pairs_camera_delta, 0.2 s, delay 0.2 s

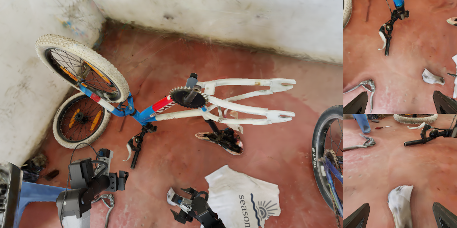R 29 372 1003, -66 -12 74, 48 -83 29, 92. L -214 230 892, 28 -6 96, 96 0 -28, 92. Camera 1128, -25 -43 -87

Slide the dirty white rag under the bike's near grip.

R: position x=+3 y=+14 z=+32 rotation rx=-0.5 ry=-0.5 rz=-1.1
